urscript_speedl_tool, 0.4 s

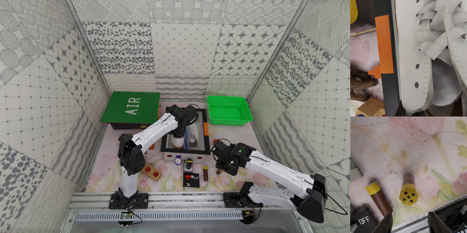R 278 764 269, 8 98 16, 89 0 -46, 45. L 3 688 450, -16 92 35, 96 23 -14, 10. Camera 886, 2 77 63, 100 -2 0

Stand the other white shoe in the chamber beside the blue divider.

speedl(in_tool([0.000, 0.000, 0.000, 0.00, 0.00, 0.00]), a=5) # right
rq_move(130) # right
speedl(in_tool([-0.010, 0.006, 0.023, 0.01, 0.01, 0.00]), a=5) # left
rq_move(255) # left
